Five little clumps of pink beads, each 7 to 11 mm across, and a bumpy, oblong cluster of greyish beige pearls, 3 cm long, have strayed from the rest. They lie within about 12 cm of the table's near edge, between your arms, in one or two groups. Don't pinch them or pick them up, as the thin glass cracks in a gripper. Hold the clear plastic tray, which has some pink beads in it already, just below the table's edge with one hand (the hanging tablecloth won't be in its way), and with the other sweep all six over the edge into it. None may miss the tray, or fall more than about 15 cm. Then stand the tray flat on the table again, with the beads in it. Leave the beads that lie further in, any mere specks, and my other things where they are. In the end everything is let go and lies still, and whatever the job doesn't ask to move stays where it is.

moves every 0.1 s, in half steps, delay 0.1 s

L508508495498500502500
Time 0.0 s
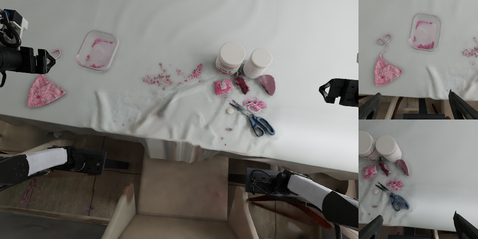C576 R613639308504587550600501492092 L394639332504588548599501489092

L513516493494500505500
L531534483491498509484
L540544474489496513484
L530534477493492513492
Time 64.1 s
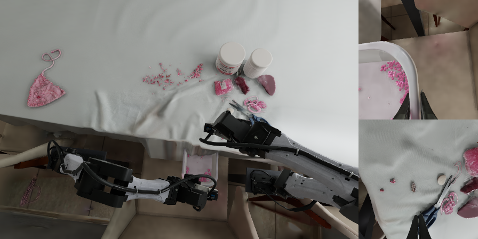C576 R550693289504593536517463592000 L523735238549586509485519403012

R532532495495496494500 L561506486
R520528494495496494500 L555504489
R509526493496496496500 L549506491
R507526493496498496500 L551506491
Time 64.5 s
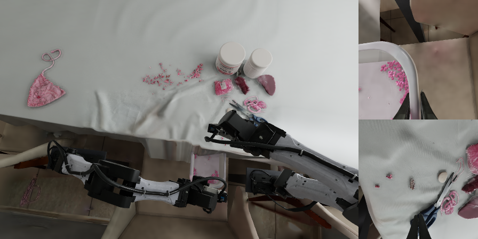C576 R554695290504593536515463592000 L531735236549587509485519403012

R509526491496498496500 L539506492
R507522491496500496500 L535506493
R507520491496500496500 L531506493
R507518493496500496500 L529506493
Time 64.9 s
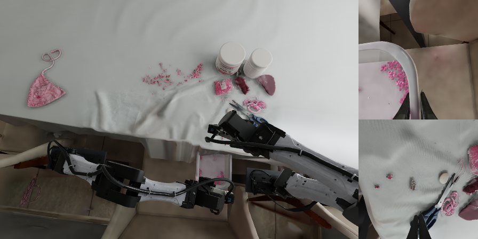C576 R554696290504593536515464592000 L537735235549586509485519403012

R507518493496500496500 L526508496
R505516493 L524508496
R502512496 L524508496
R502508498 L524508494
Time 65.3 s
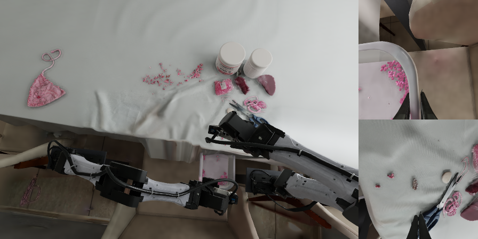C576 R555697289504593535514464592000 L540735234549586509485519403012

R500506498 L520508494
R500506500 L514508497
R500506500 L508508497
L506508497
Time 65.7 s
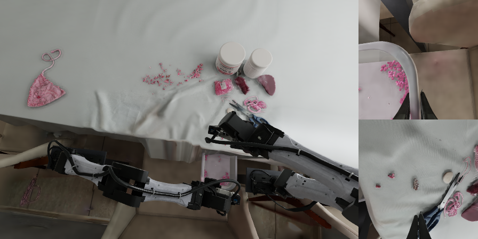C576 R555698289505594535514465593000 L542735234550586509485519403012

L506508497
L506508497
L506506497
L504504500
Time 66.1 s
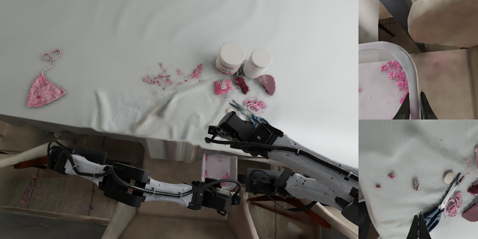C576 R555698289505594535514465593000 L543736234549587509484519403012

hold
hold
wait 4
R492508501
R484516502500504500500
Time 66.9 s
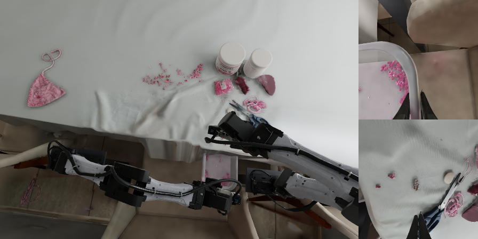C576 R554698289505594535514465593000 L543736234549587508484518403012

R470534503500510498500
R460542502500514500500
R464534503502514500500
R471522507504514502500
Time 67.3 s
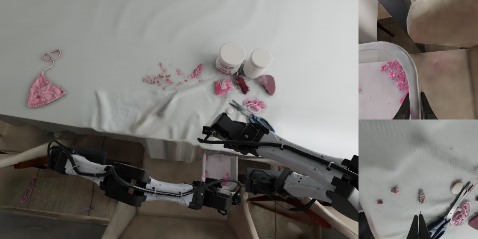C576 R550705289508594532516467593000 L543736234549587508484518403012

R471516511506512503500
R471512513508510503500
R479508512508508503500
R485506511508506503500
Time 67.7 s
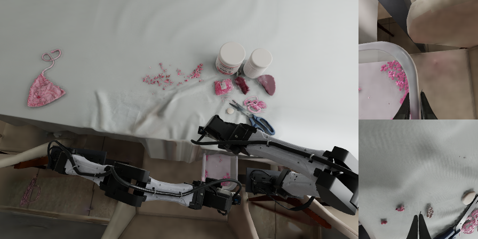C576 R547710289509595531519468593000 L543736234549587508484518403012

R491502511506504501500
R497506506506504499500
R498510504
R500512504
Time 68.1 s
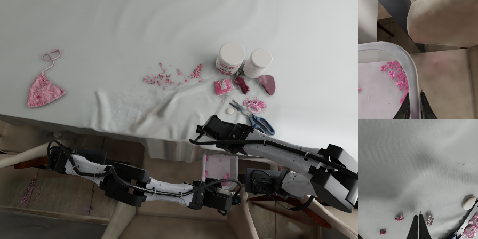C576 R546712290507594532521467592000 L543736234549587508484518403012

R504512502
R504510500
R502506502
R504506500
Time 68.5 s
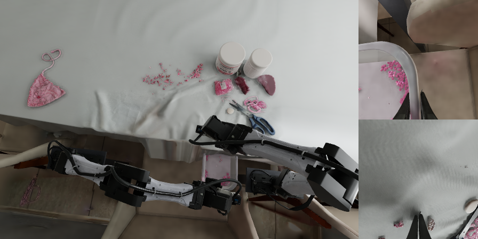C576 R545713290507594533522466592000 L543736234549587508484518403012

R504506498
R504506498
R504506498
R504506498
R504506498
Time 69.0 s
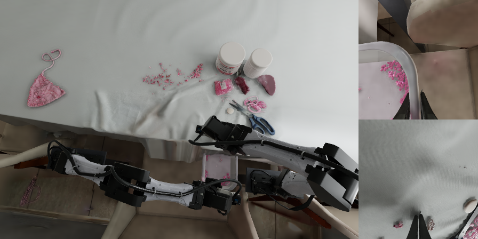C576 R545713291507594534522465591000 L543736234549587508484518403012

R504506498
R504506498
R504506498
R504506496
R504506496
R505506487
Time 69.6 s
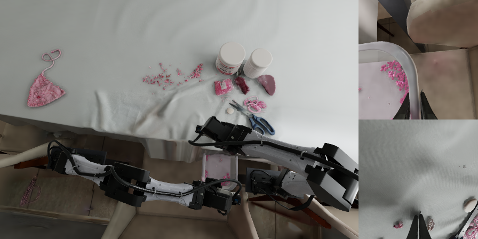C576 R545713291508593535522464591000 L543736234549587508484518403012

R502506480
R498506462
R495506446
R489504431492500501500
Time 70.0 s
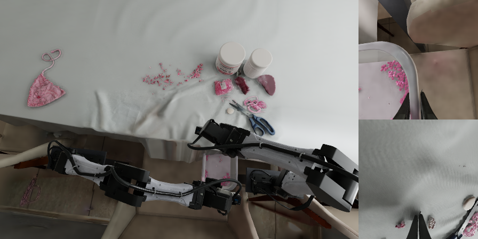C576 R545713289509592538522460589000 L543736234549587508484518403012

R486504419488500503500
R486504419488502505500
R484504419489504507500
R487504423489506507500
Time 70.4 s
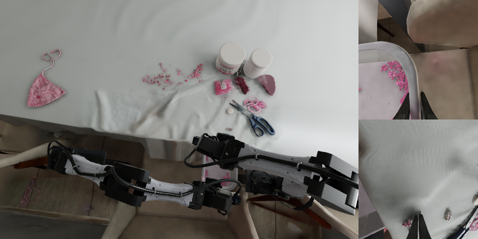C576 R543713280510591540519459589000 L543736234549587508484518403012

R487504425488506505500
R487496431486506505500
R488488437486506505500
R488468457489504507500
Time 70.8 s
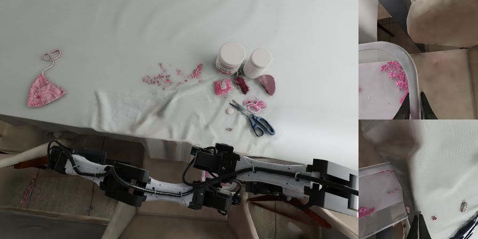C576 R542714270511592538519461590000 L543736234549587508484518403012

R484444483495504511500
R488440525499500514500
R489444557502494518500
R498458560501490514500
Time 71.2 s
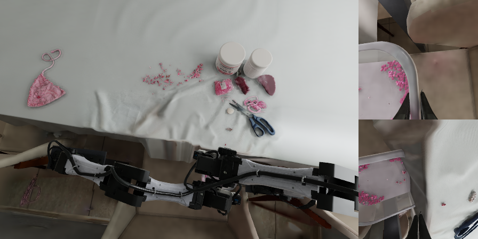C576 R544711268513593533520464591000 L543736234549587508484518403012

R506472566501484510500
R517482569501480506500
R524488560500480502500
R516502539500480500500
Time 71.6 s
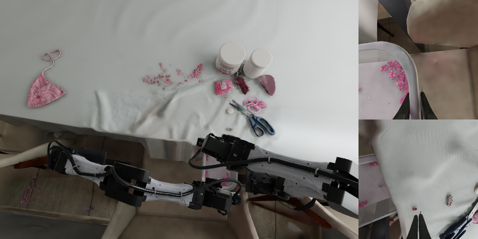C576 R547709279509594534521465591000 L543736234549587508484518403012

R504514522500482502500
R499520508498488502500
R500524498498492500500
R496518482498494500500
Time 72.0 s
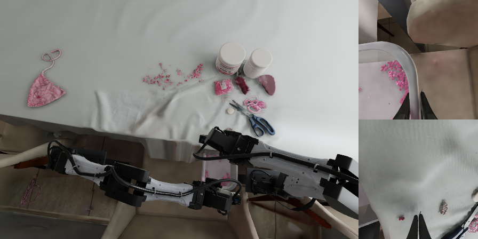C576 R548712283506593535516464592000 L543736234549587508484518403012

R495508470
R493504452
R492504434494498503500
R491504427490500503500
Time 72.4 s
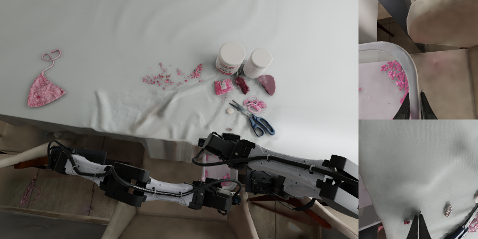C576 R547713280507592540513460591000 L543736234549587508484518403012

R493504428488504505500
R493500430488504505500
R493498430488504505500
R495478444488504505500
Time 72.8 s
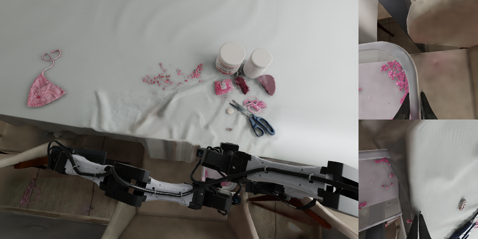C576 R546714271507592539511460591000 L543736234549587508484518403012

R492456463493506507500
R489444509497506512500
R476438544502504520500
R483450572502502516500
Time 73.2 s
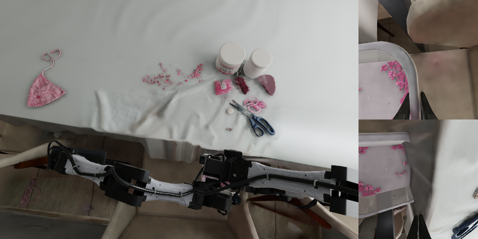C576 R549711266511593534512465593000 L543736234549587508484518403012

R494462583501496510500
R494470589501492510500
R488472561501488508500
R488472563503486506500
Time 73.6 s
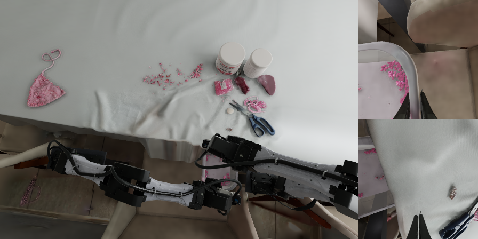C576 R552709278510594533518465592000 L543736234549587508484518403012

R489476573503488506500
R495478593503490508500
R492478565501488506500
R492482565500486504500
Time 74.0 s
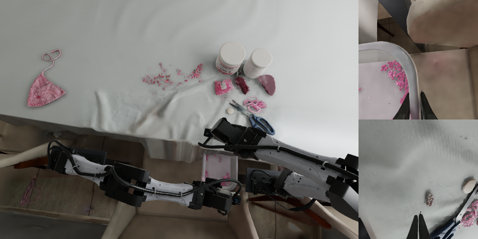C576 R554709289509594534518465592000 L543736234549587508484518403012

R491486575503488506500
R493486569503492506500
R490496545502490504500
R483508528503490506500
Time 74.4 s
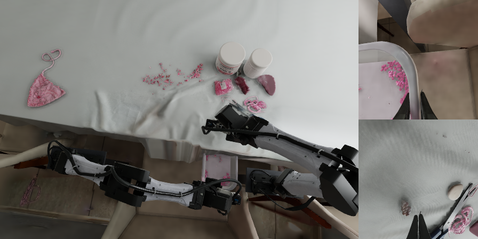C576 R555711297509594533517466592000 L543736234549587508484518403012

R483514516503492506500
R492520501500494504500
R496512478
R493506465
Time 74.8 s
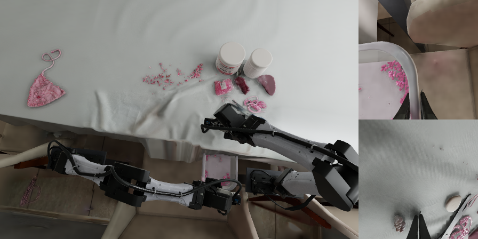C576 R553713300506593536515464592000 L543736234549587508484518403012

R492506442
R491506425492498501500
R490506417492500503500
R492504414492502503500
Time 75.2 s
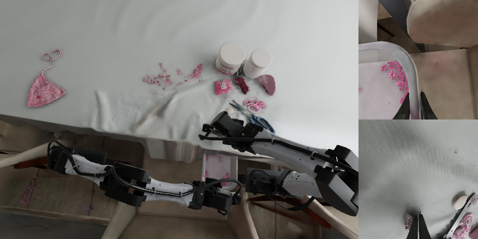C576 R552713294506592539513460591000 L543736234549587508484518403012

R492504414490504505500
R492504416490504505500
R492504418490506505500
R492504420490506505500
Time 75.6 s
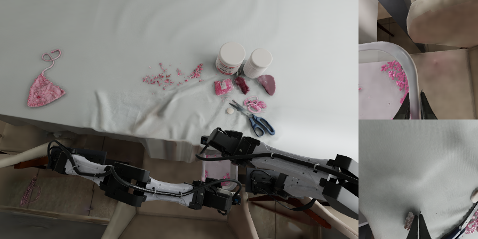C576 R550713283507592539511460591000 L543736234549587508484518403012

R493504424491506507500
R493504426491506507500
R493500430490506505500
R494496434488506505500
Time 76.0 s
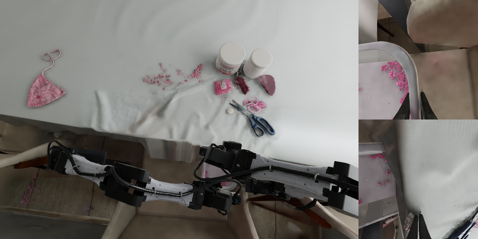C576 R549713273507591540511460591000 L543736234549587508484518403012

R495476448489506507500
R493454467493506509500
R483420494499506512500
R467394513502504516500
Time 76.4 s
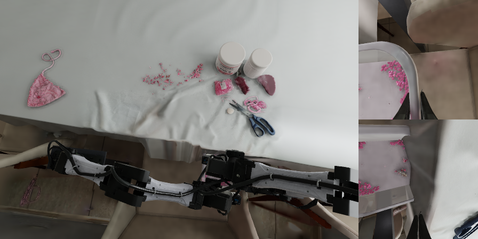C576 R552712264512593534510465593000 L543736234549587508484518403012

R460396524502502520500
R466410525502500518500
R478440518501498512500
R481460510501498510500
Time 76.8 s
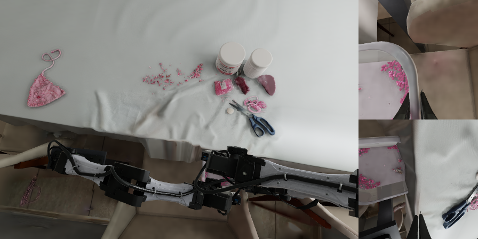C576 R550700267510593534514465593000 L543736234549587508484518403012

R482470506501498510500
R484472506501498510500
R484472506501498510500
R484470506501498510500
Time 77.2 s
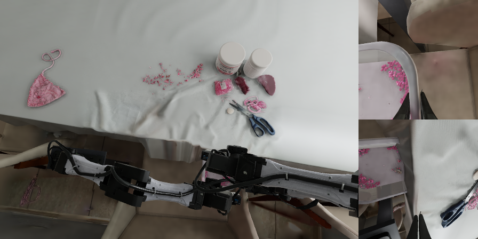C576 R549699267510593534513465593000 L543736234549587508484518403012

R486476505501498510500
R490484503501498506500
R498494500
hold
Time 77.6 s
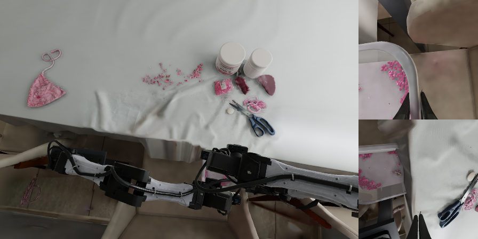C576 R548696267506594535514465593000 L543736234549587508484518403012

hold
hold
R502492502 L499500494
R504486502 L497500488
R507468505 L495502470
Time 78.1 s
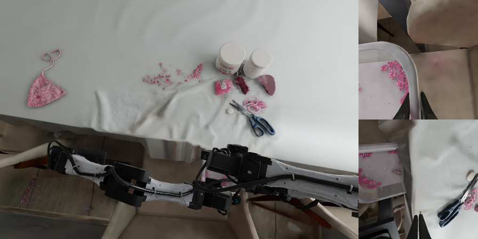C576 R548695267506594534513465593000 L543736234549587508484518403012

R511454507 L494502454
R515438513500502504514 L490502437
R519430514501504506506 L488504417
R522434520501510508505 L487496423
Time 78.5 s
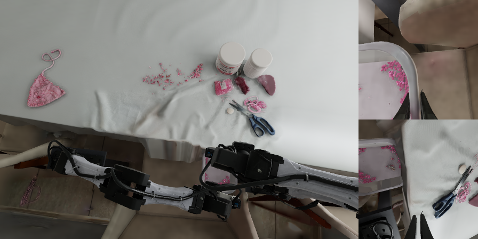C576 R551687269507594534515466593006 L542736229549587509484519403012

R524444524499516508500 L490486437
R529462529497524508510 L496458462
R531474531497530510508 L502434480
R531486529495532511513 L505414489
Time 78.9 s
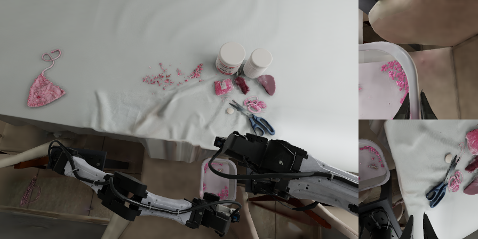C576 R556677273506594533527467590012 L540734220547588509482519403012

R529490525495530511510 L509390489497496492490
R522492520495526511505 L517374484497498488490
R520492520495526511509 L522350482494498484490
R522492520495528511509 L524338482494500480490
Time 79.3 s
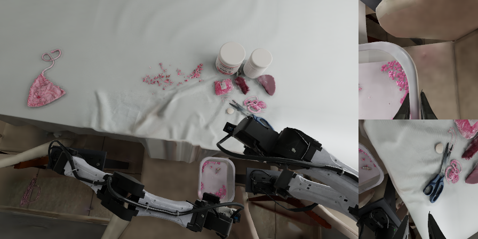C576 R562675278507595530544470585025 L538729221541590511482520404012

R520494520497528510505 L523342484494500480490
R524492522495532513510 L513348493494500482490
R527490528495536515510 L507354505494500484490
R520492520497528510505 L505378506495500486490
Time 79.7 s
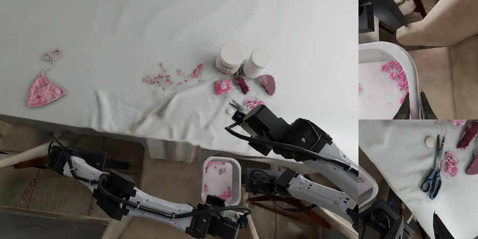C576 R566673283506596527558474577039 L539714220543590511483520404012

R518494520495528511509 L498390524494500484490
R522494524493532513509 L488402547495500486490
R518496522495528511505 L483418550497500490490
R514500519493526509510 L478438562497502492490
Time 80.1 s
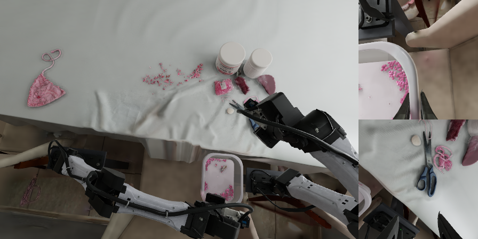C576 R571671287505596526572478566049 L538703224546588510484519403012

R514502519493526509510 L472460565497504494490
R518500522493530511505 L460472570498506498490
R518500524493530511510 L459472576498504498490
R518500524493530511509 L461466576498506496490
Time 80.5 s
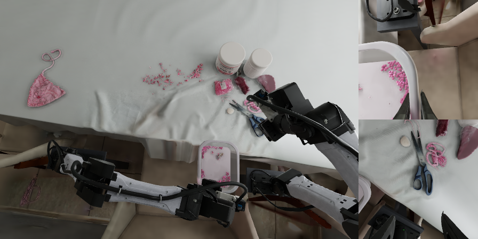C576 R575669291504597524581483556061 L535701236546588511486520403012

R516500525493530511500 L461464574497506494490
R518500524491532511510 L461466572497508494490
R518500524491532511510 L461470572495508494490
R516500525493532513505 L460472570496508496490
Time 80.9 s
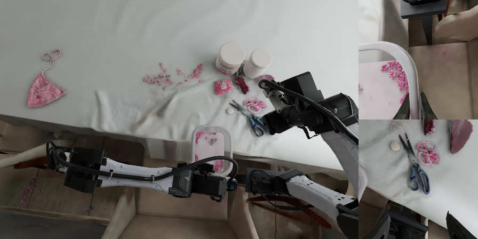C576 R580668295503598522590488543074 L529700251547588511487519403012

R516500525493530513508 L460474570496508496490
R516500525493530511508 L460474568497508494490
R516502525491528511505 L460474568497510494490
R512504521493526511506 L460474568497510494490
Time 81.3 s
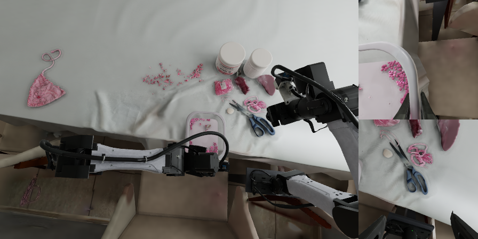C576 R584666299501598520595493529084 L524700265546588511487519403012

R510504519493524511506 L462474568497510494490
R507504515495520509500 L462476564497510494490
R505506514495518507500 L462484562497510492490
R501508512495514507500 L465490556497510492490
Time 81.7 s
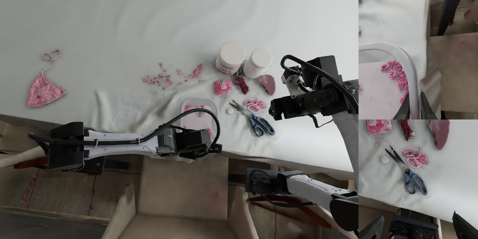C576 R587665301499598519598497519089 L518700279546588511488519403012

R499508508494512505500 L473490535497510494490
R499508506494508505500 L480502518497510494490
R496510504494506503500 L486506505497510492490
R496510504494504503500 L486508499495508494490
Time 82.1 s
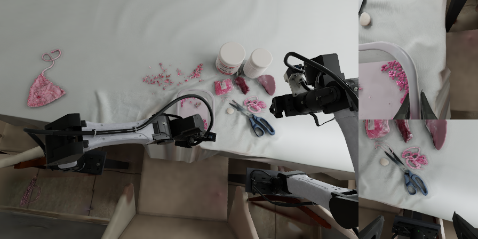C576 R587665302498598519599499515089 L515703288547588511487519403012

R496510504494504503500 L487510495496506496490
R496510504496504502500 L491510491496506496490
R498508502 L491516489496506496490
R498506502 L491520489496506498490
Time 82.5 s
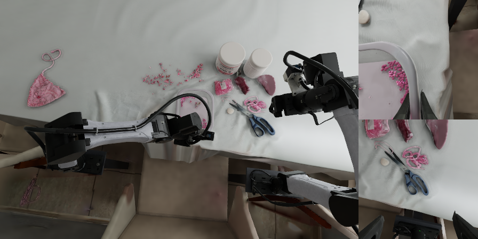C576 R587666303498598517599500514089 L515705289548587510486519403012

R498504502 L489516489496504500490
R500504502 L489520489496504500490
L489526489496504500490
L487528489496504502490
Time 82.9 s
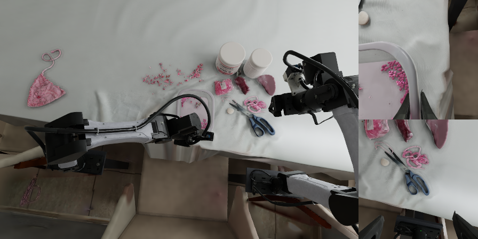C576 R587666303498599517599500513089 L515705289550586510486520403012

L487528489494504505490
L487528489494504505490
L487524489494504503490
L487522489494504503490
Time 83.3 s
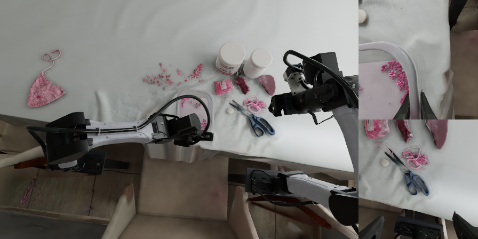C576 R587666303498598517599500513089 L515707289550586511486520403012

L487522489494504503490
L487522489494504505490
L485522489494504505490
L487520487494504505490
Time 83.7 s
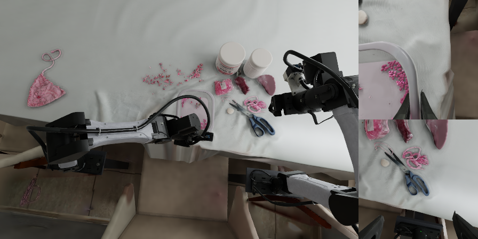C576 R587666303498598517599500513089 L515707289551586511486520403012

L487518487494502505490
L487518487494502505490
L487518487494502505490
L487518487494502505490
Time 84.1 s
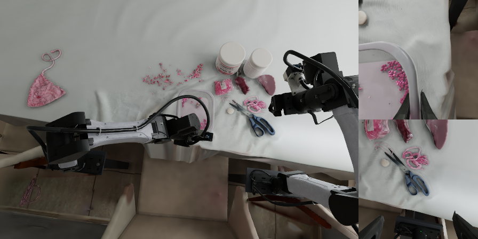C576 R587666303498598517599500513089 L515707289551585510485521403012

L487516487495502507490
L478526480491504509540
L471534475489504511540
L470522477489504511530
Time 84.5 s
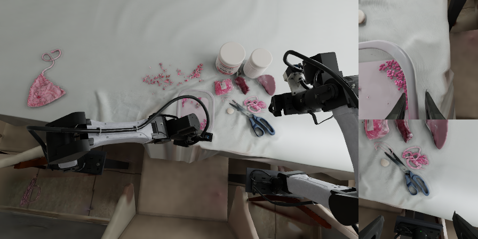C576 R587666303498598517599500513089 L514709288550586509484519403037

L480498484494502505505
L475474488
L465454489
L461432490
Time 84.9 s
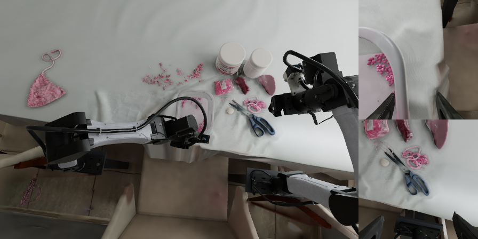C576 R587666303498599517599500513089 L510710286546589506482516403055

L469410493
L474390497501500492500
L472380497501500492500
L478374498501500490500
